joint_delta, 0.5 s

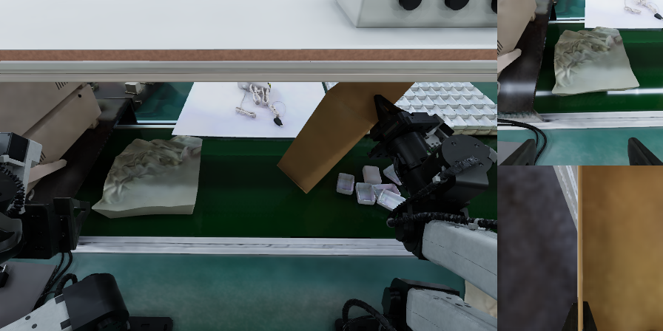R joints -9 52 10 62 -22 110, 302 -222 284, 92 24 31, 24 28 -93, 3. L joints -53 8 53 -91 -41 -35, 106 284 225, 84 -2 -55, -2 -100 0, 73. Camera -158 1 559, 73 2 -68, 1 -100 -1

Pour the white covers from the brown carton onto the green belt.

R681322574102581340497 L500500500500500500499
